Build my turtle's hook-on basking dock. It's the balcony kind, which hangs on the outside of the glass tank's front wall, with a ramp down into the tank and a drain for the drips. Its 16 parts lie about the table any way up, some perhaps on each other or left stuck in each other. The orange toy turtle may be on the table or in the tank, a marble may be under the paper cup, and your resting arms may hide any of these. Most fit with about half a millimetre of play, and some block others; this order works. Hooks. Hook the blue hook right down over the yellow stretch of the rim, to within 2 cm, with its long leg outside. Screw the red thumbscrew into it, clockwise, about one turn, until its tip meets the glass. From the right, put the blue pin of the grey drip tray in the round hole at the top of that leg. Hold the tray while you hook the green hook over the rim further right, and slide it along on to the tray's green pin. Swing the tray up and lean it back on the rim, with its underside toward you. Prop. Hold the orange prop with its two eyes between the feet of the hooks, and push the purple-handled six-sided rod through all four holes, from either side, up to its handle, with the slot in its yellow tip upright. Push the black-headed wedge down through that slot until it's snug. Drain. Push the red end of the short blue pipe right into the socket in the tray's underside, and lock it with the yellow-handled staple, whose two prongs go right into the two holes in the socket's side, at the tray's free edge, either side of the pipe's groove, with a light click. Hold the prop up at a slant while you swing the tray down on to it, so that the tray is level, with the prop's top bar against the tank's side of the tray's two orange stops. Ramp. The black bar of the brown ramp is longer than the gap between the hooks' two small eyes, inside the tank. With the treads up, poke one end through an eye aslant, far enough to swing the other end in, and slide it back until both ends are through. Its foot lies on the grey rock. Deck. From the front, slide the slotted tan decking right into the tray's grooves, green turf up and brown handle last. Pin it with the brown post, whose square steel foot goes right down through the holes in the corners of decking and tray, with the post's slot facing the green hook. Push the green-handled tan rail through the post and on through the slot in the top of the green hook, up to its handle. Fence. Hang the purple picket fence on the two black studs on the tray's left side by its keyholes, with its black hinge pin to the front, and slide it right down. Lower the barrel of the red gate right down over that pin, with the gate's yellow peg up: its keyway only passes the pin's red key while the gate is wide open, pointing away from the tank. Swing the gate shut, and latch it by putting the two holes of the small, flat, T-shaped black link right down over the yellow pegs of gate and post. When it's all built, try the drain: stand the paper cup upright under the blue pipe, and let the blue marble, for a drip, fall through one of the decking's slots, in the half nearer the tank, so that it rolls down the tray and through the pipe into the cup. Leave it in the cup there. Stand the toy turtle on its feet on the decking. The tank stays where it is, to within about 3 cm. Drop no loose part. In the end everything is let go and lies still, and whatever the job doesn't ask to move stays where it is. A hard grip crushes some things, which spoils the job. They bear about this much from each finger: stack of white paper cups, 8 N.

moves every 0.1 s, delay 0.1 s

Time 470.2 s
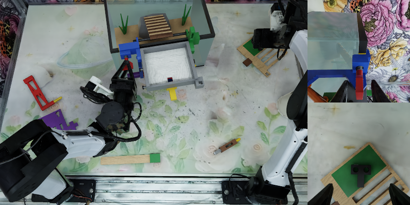C571 R600699376500587550600500500087 L476665334511495599497400496038

hold
hold
L500500500501500499462
L500500500501500499462
L500499499501500499485
